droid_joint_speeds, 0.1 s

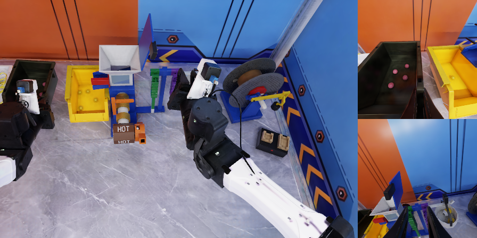R joints 33 83 63 19 31 16, 427 -126 342, 100 4 -2, 3 -97 -25, 31. L joints -4 97 48 29 2 -1, 482 268 140, 93 -9 -36, -9 -100 3, 11. Camera 6 2 847, 50 -16 -85, -9 -99 14

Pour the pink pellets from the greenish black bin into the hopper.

[0.00, 0.00, 0.00, 0.00, 0.00, 0.00, 0.67, -0.06, -0.25, 0.47, -0.83, -0.04, 0.18, 1.00]
